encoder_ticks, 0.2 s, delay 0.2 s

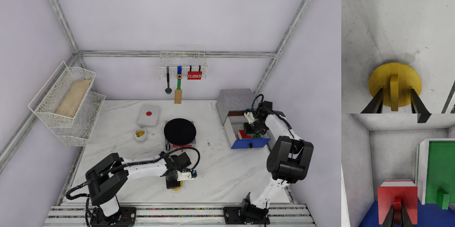R joints -16 105 83 -52 -6 -18, 396 -394 109, 29 4 -96, 5 -100 -2, 9. L joints -60 97 58 -42 4 23, 144 23 29, 1 -16 -99, -99 -10 1, 34. Camera -126 54 890, 65 -1 -76, 0 -100 1
1866,3243,2993,1451,1975,1848,9,1363,3154,2703,1570,2093,2309,34

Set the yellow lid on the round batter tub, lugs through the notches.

1864,3216,2916,1533,1975,1839,2,1364,3154,2705,1579,2091,2303,34
